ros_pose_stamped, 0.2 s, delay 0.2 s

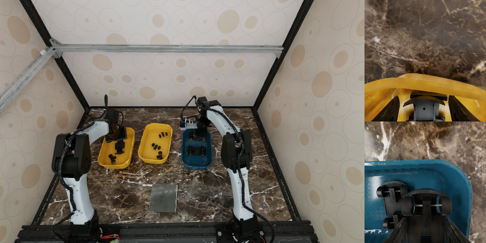R 455 -143 77, 5 24 -97, 100 -8 3, 49. L 481 301 25, 38 9 -92, 23 -97 1, 64. Camera -116 -44 866, 65 -2 -76, -2 -100 2
right_pose: {position: {x: 0.4549, y: -0.1428, z: 0.0772}, orientation: {x: -0.729, y: -0.673, z: -0.100, w: 0.073}}
right_gripper: {position: 0.0493}
left_pose: {position: {x: 0.4812, y: 0.3008, z: 0.0251}, orientation: {x: -0.973, y: -0.116, z: -0.197, w: 0.020}}
left_gripper: {position: 0.0640}

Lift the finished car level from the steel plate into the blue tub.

right_pose: {position: {x: 0.4498, y: -0.1409, z: 0.0537}, orientation: {x: -0.718, y: -0.683, z: -0.098, w: 0.092}}
right_gripper: {position: 0.0444}
left_pose: {position: {x: 0.4811, y: 0.3008, z: 0.0250}, orientation: {x: -0.973, y: -0.116, z: -0.197, w: 0.020}}
left_gripper: {position: 0.0635}
